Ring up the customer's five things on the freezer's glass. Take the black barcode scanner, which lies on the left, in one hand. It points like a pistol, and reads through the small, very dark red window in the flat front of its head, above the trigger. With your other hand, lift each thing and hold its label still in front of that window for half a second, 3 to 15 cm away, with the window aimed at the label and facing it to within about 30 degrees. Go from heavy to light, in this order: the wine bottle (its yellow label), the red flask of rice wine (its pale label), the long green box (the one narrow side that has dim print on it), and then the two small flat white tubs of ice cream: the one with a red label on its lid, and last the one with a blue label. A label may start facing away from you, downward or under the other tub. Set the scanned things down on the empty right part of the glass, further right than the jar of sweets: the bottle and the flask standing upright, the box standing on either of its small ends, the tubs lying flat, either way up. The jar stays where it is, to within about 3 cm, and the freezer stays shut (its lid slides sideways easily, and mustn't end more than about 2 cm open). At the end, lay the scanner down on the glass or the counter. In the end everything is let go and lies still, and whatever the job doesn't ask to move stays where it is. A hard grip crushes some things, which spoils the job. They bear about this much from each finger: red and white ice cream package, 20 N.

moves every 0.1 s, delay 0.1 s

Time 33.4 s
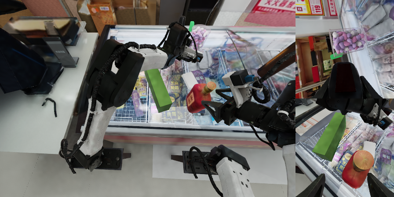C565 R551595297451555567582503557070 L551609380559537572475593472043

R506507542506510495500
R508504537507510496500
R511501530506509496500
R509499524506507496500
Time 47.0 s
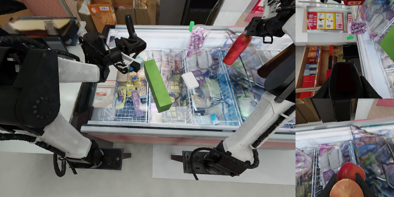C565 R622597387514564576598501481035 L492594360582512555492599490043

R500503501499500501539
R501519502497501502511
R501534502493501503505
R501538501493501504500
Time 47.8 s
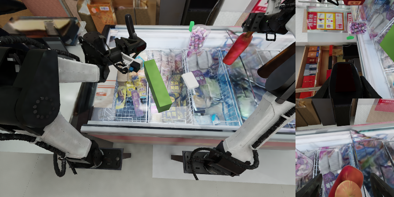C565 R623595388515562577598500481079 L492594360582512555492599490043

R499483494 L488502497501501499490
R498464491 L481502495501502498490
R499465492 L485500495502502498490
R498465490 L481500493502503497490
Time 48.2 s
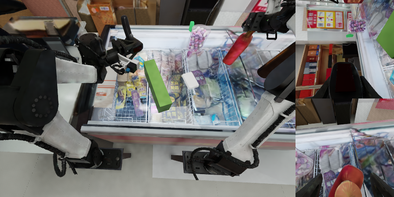C565 R623591388514562577598501481079 L487595360582511557493599490043

R497468486497500501500 L477502489503505496490
R490469484496500500500 L475504488503506496490
R484476482494499500500 L473505489502506496490
R471489476490498499500 L486507492501506497490
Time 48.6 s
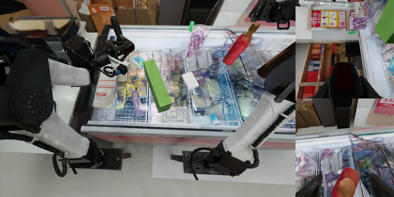C565 R622582387515561578598500481079 L478593358582506557496600494043

R462488472489497498500 L496511493499506497490
R459482474491496496500 L501514495497505498490
R455479472491495495506 L502515497496504498490
R457480471491495494506 L502515499495503499490
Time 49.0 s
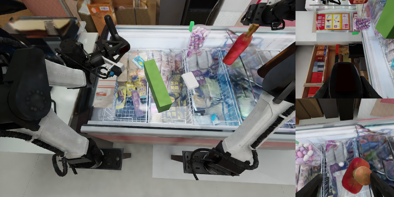C565 R613585383510569571599501485080 L475591356584502554498600499043

R457487468489495494500 L501516500495502499490
R468489472491497495500 L500517501494501499490
R467492472490496495506 L500516502494501499490
R466493471490496495506 L500514502495500499490
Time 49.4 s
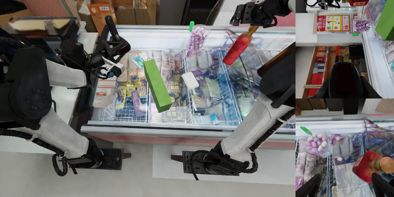C565 R600584380508575566599498490086 L475592356585502553499600498043

R460495469488495496500 L500508501496500500490
R467491472491496496500 L500504500
R466490472491496496500 L500502500
R466492470491496496500
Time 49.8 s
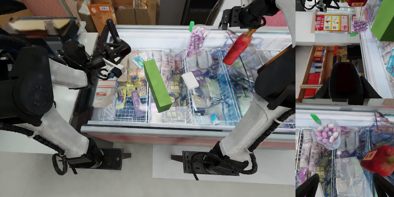C565 R589587377505581559600496496090 L475595356585503553499600495043

R461494468489496497500
R469493471491497497500
R469493471491497498500
R469494470490498498500 L500498500
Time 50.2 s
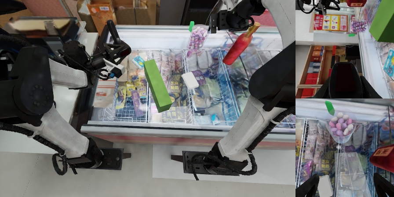C565 R577590374502585552600495503090 L475596356585504552499600493043

R464496468489497498500 L500497500
R470494472491498498500 L500497500
R470495472491497498500 L500497500
R471496472491498497500 L500497500
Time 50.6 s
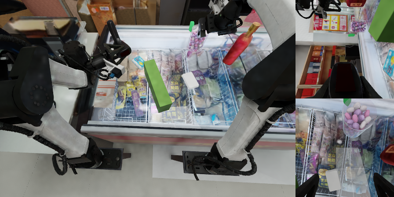C565 R565593370499590544600497509090 L475596356585505552499600493043

R465499471489497497500 L500497500
R472497474491498497500 L500497500
R472499475491498498500 L500497500
R473501476491499497500 L500497500
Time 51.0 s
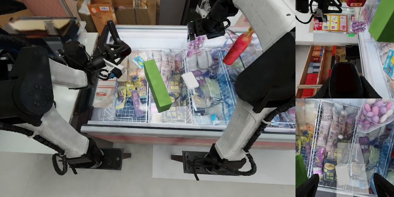C565 R554594366497592539599497514090 L475596356585505552499600493043

R468504476490498497500 L500497500
R473503479491498497500 L500497500
R472507479490498497500 L500497500
R473510477489499496500 L500497500
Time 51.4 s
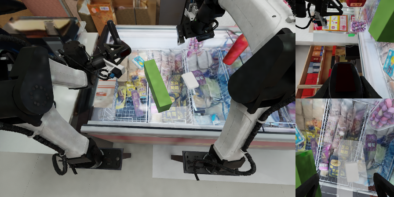C565 R543595363495594534598499517090 L475596356585505552499600493043

R469512476489498496500 L500497500
R475508478491498496500 L500498501
R475507477491498495500
R475507478492499495500
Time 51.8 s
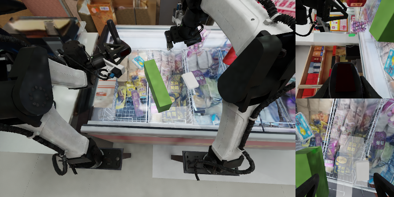C565 R532599360494596528598500521090 L475596356585504552499600494043

R470509477491499495500
R477508478492499495500
R477508477492499495500
R478508477492499494500
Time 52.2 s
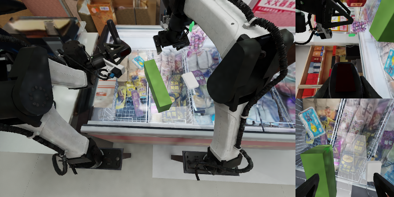C565 R521602357493597523597501524090 L475596356585504552499600494043

R476508477493499494500
R478508478493499494500
R484507478493499494500
R490504482495501494500
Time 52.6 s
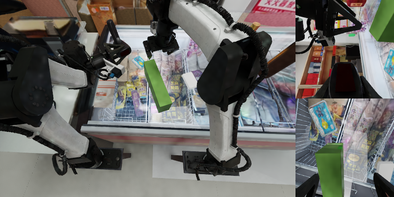C565 R511606354493598520596501527090 L475596356585504552499600494043

R494503484495501494500
R495502484495501494500
R496502484495500494500
R499502484495500494500
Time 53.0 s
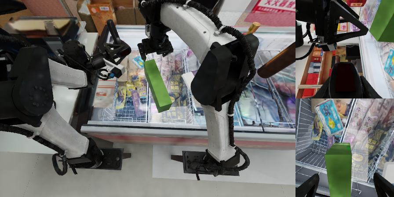C565 R505607352493598518596501527090 L475596356585504552499600494043

R501501485496500494500
R501500486496500494500
R501500486496500494500
R501501486496500494500
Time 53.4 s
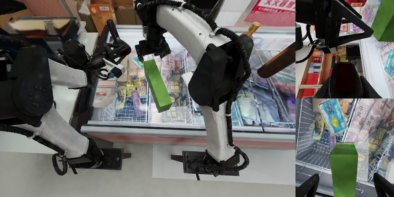C565 R503608351494598518596502527090 L475595356585504552499600494043

R503501486496500494500
R506500487496500494500
R508499488496500494500
R508499488496500494500
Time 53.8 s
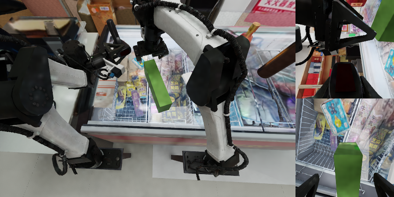C565 R501609351493598517596502527090 L475595356585504552499600494043

R508499489497500494500
R508499489497500494500
R507499489497499494500
R506499491497499496500
R505499494498500497500
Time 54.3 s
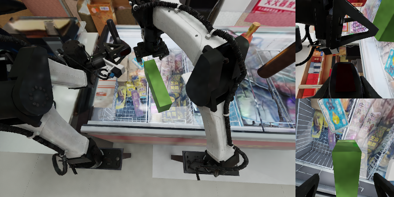C565 R502609349497599516596499527090 L475595356585504552499600494043

R503500497
R502500499
hold
hold
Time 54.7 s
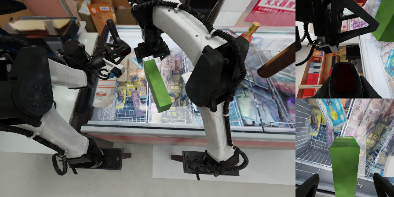C565 R503608348499599514596497527090 L475595356585504552499600494043

hold
R499503501
R499505501
R499515502
R498525503
R498538505
R495541510502500502500
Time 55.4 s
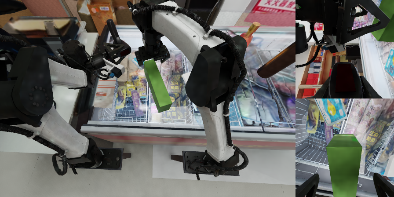C565 R504613346501599510596496527090 L475595356585504552499600494043

R494532513504500503500
R493529515505500504500
R493531515505499504500
R495530512504499503500
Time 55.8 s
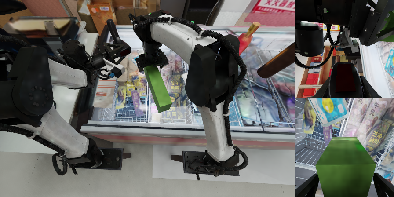C565 R504623347501599510596496527090 L475595356585504552499600494043

R496527511503500502500
R497520511503500502500
R497515510503500502500
R499511507502500502500
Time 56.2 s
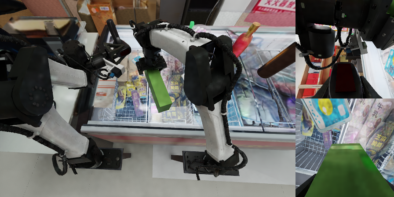C565 R503629348501599511596496527090 L475595356585504553499600494043

R500509505
R501508504
R501508503
R501508503
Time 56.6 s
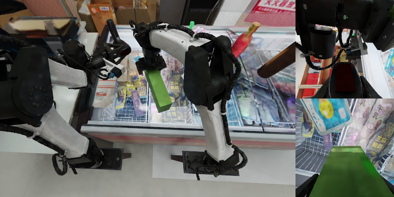C565 R503630349500599512596496527090 L475595356585504553499600494043

R500507503
R499503503501499501460
R499502502501499501460
R500501501500499501467
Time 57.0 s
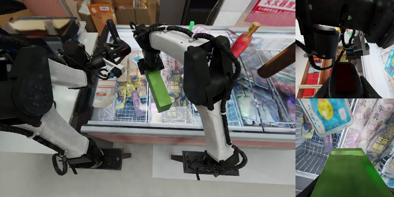C565 R503632350500599513596496528057 L475595356585504553499600494043

R499501500500500501481
R499501499500500501481
R499501499500500501481
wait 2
R499499499
R499497499501500502490
R500487496506500503490
R501478494511500505490
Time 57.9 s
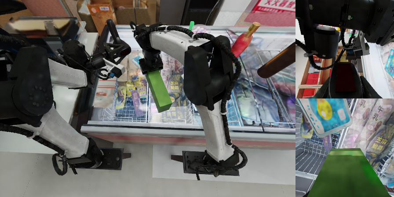C565 R503631350500599514596496528057 L475595356585504553499600494043

R502464490517500507490
R503452490523500508490
R499438494529500510490
R494427499535500512490
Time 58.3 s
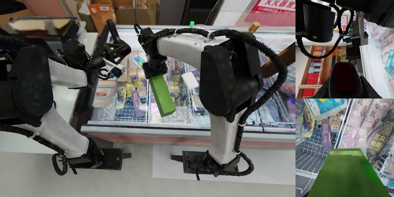C565 R507629342497598522596496528057 L475595356585504553499600494043

R492422502537501514490
R494422502538501515490
R495425502538502515490
R496426502539502515490
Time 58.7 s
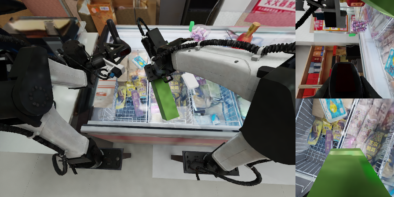C565 R508616336490589545596496529057 L475595356585504553499600494043

R496429502540503515490
R496430503541503516490
R497433504542503517490
R497435506542504518490
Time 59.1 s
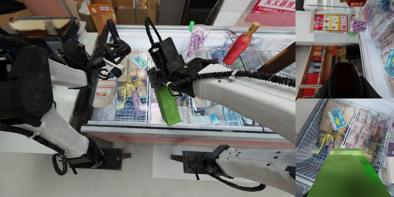C565 R510606328483574564595496530057 L475595356585504553499600494043

R497439507544504518490
R497441508544505519490
R498442503543504520490
R499443498541504522490
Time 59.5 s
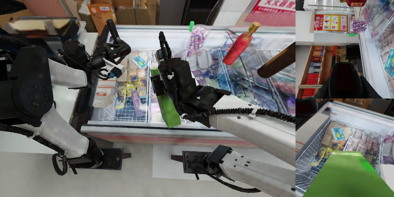C565 R511600324477552582595492531058 L475595356585504553499600494043

R500446496539504522490
R501449494537504523490
R502450493533503522490
R500500500500500500490
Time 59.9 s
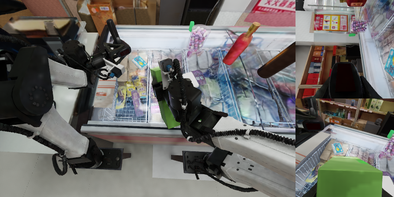C565 R512596322474527593595489529059 L475595356585504553499600494043

R500500500500500500490
R499502502495500499490
R499501500497499500490
hold
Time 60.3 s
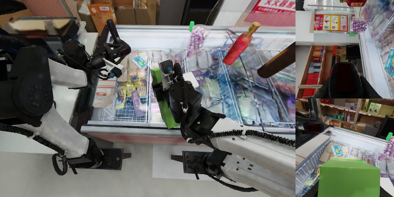C565 R512595322475524594595488529059 L475595356585504553499600494043

hold
R499498499497499500506
R499497499
R498492499
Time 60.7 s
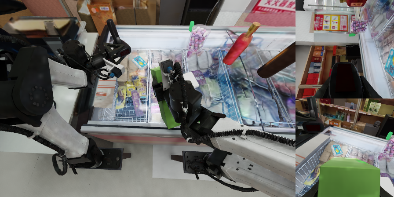C565 R512596322475525594595489529059 L475595356585504553499600494043

R498486499
R497480499
R497473499
R496465500503499504500
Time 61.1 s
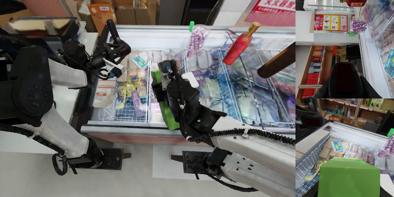C565 R512598321476532591594486530059 L475595356585504553499600494043

R495458501505499506500
R493451501507499507500
R492445502508498509500
R490440502509497511500
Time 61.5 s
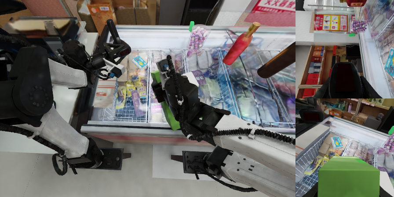C565 R512598321476537590594484531058 L475595356585504553499600494043

R487438501509495512500
R484437499508493513500
R482437498508492514500
R478437496507489516500
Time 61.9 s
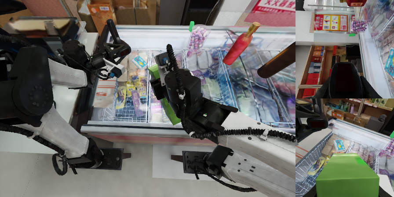C565 R510592321472537589593486535057 L475595356585504553499600494043

R475437495507487517500
R474440494507487517500
R475442493508488517500
R477445494508491516500
